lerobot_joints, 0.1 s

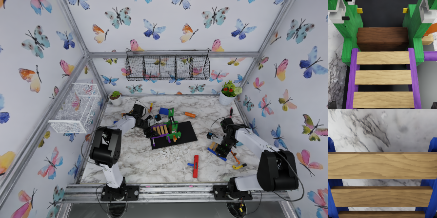R joints 3 83 50 -58 1 -48, 219 -290 55, -1 0 -100, 78 -63 -1, 83. L joints -13 104 67 -31 41 56, 356 114 89, 13 -70 -70, -98 -20 2, 94. Camera -117 68 881, 63 0 -78, -1 -100 0
{"right_j1.pos": 2.9, "right_j2.pos": 82.6, "right_j3.pos": 50.0, "right_j4.pos": -58.2, "right_j5.pos": 0.5, "right_j6.pos": -47.8, "right_grip.pos": 87, "left_j1.pos": -13.1, "left_j2.pos": 104.0, "left_j3.pos": 67.4, "left_j4.pos": -31.2, "left_j5.pos": 41.1, "left_j6.pos": 56.4, "left_grip.pos": 99}

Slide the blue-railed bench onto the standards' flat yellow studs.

{"right_j1.pos": 3.0, "right_j2.pos": 82.2, "right_j3.pos": 50.3, "right_j4.pos": -58.8, "right_j5.pos": 0.6, "right_j6.pos": -47.5, "right_grip.pos": 44, "left_j1.pos": -13.1, "left_j2.pos": 104.0, "left_j3.pos": 67.4, "left_j4.pos": -31.2, "left_j5.pos": 41.1, "left_j6.pos": 56.4, "left_grip.pos": 100}
